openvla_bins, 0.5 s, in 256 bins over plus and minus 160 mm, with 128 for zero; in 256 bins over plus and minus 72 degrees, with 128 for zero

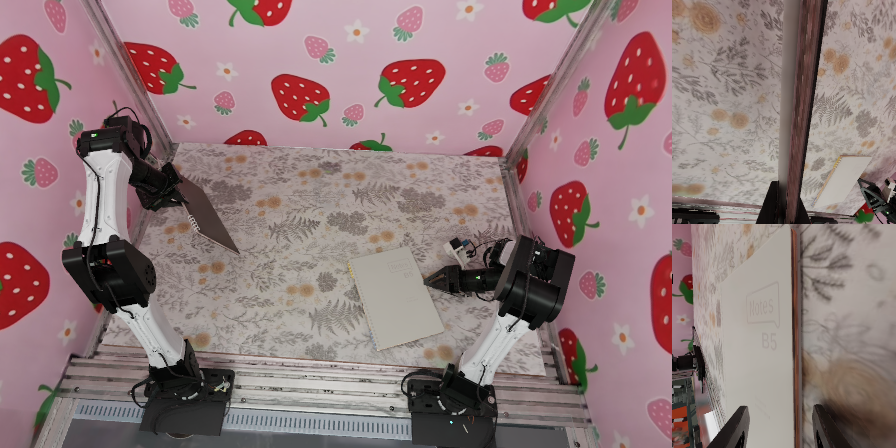R 258 159 1015, -81 17 56, 58 31 75, 45. L -366 -56 909, 31 34 89, 78 -62 -3, 6. Camera 972, 0 -53 -85

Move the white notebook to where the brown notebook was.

118 131 127 128 128 129 120 127 127 128 128 128 128 0
